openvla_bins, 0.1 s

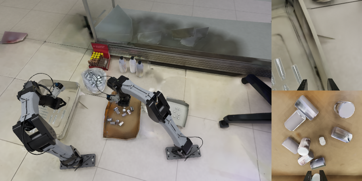R -65 95 1019, 7 55 83, 14 -83 54, 12. L -452 78 947, 33 18 92, 88 29 -37, 29. Camera 989, -2 -52 -85

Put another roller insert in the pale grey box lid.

129 128 128 128 128 128 0 129 128 128 129 129 128 80
